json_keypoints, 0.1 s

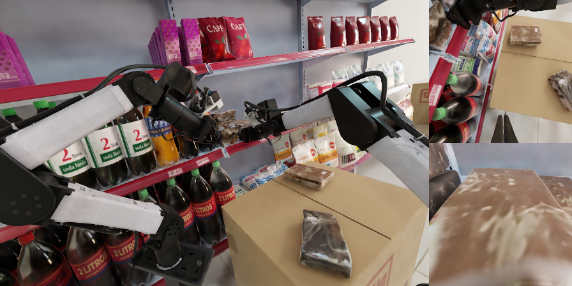R 517 168 588, 63 69 -35, 74 -67 1, 76. L 189 190 680, 61 -36 -71, -50 -87 1, 0. Camera -252 -8 827, 87 40 -30, 36 -92 -18
{"right": {"points": [441.0, 85.2, 629.6, 480.9, 200.7, 587.4, 552.5, 136.0, 588.1]}, "left": {"points": [115.6, 233.3, 764.9, 183.7, 181.7, 680.0, 193.6, 199.1, 679.7]}}

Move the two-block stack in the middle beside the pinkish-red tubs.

{"right": {"points": [434.5, 74.6, 657.7, 489.0, 178.4, 620.1, 530.7, 141.8, 620.2]}, "left": {"points": [115.5, 233.3, 764.8, 183.5, 181.8, 679.8, 193.4, 199.2, 679.6]}}
